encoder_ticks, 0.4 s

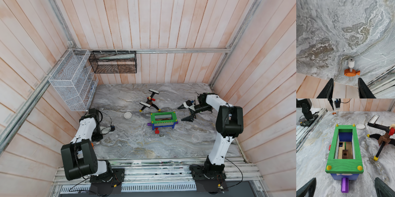R joints -4 115 84 -76 -65 -109, 339 -177 139, -6 91 -41, 100 7 0, 92. L joints 15 80 51 -59 -11 82, 212 396 67, -2 20 -98, -92 -39 -6, 39. Camera -117 59 880, 63 -1 -78, -2 -100 0
2002,3355,3003,1181,1313,807,92,2222,2962,2630,1380,1920,2983,39

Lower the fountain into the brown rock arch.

2002,3355,3003,1181,1313,807,92,2231,2985,2619,1366,1918,3000,39
